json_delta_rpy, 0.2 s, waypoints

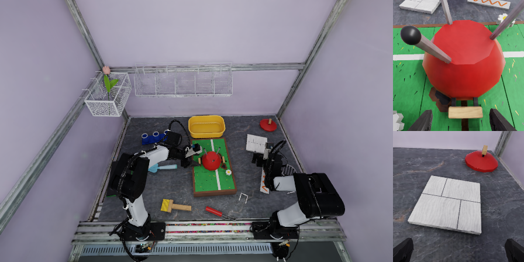R 376 -336 70, 90 -17 -40, -15 -99 8, 93. L 331 50 88, 6 -82 -57, -100 -5 -3, 60. Camera -118 54 877, 64 0 -77, -1 -100 -1

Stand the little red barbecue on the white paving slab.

{"right": {"position": {"x": 0.0, "y": 0.0, "z": 0.1}}, "left": {"position": {"x": -3.3, "y": -6.8, "z": -10.0}, "rotation": {"roll": 0.1, "pitch": 1.9, "yaw": 0.0}, "grip": 0.64}}
